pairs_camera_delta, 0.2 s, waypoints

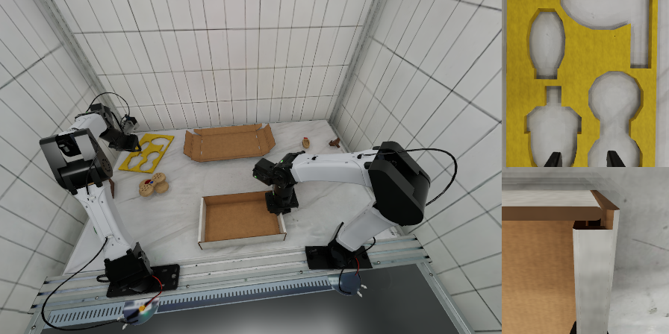R 102 165 703, 1 67 75, 99 -9 6, 8. L -513 -81 862, 6 27 96, 99 9 -8, 29. Camera 675, 0 -66 -75

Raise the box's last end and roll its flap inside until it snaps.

R: position x=+2 y=+3 z=+4 rotation rx=-0.1 ry=+0.4 rz=-0.6 grip=-8 | L: position x=-10 y=-2 z=+6 rotation rx=-0.1 ry=+0.0 rz=+0.0 grip=+1
